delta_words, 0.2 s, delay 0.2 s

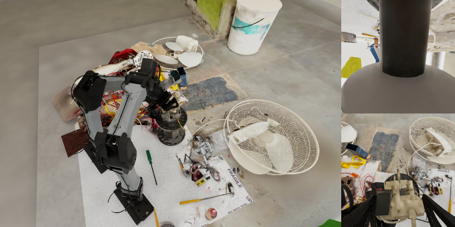R 0 597 538, 56 76 33, 52 -1 -86, 95. L -16 706 536, 73 32 -60, 62 3 78, 95. Camera 893, 0 80 60, 100 0 0

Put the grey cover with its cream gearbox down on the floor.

R right 1 tipaway 0 close 57 L left 2 up 1 away 1 ccw 1 close 14
